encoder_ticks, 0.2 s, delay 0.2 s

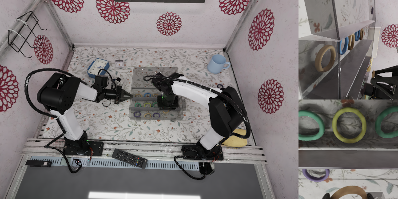R joints 41 93 65 -62 -1 41, 205 -118 74, 0 1 -100, 2 -100 -1, 35. L joints -13 106 36 24 62 -47, 292 81 54, 11 -94 -33, 3 -33 94, 0. Camera -178 -43 831, 50 2 -86, 3 -100 0
2517,3106,2785,1338,2035,2510,35,1898,3253,2453,2323,2756,1515,0

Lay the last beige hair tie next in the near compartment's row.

2521,3163,2707,1466,2034,2513,24,1899,3253,2449,2304,2737,1521,0
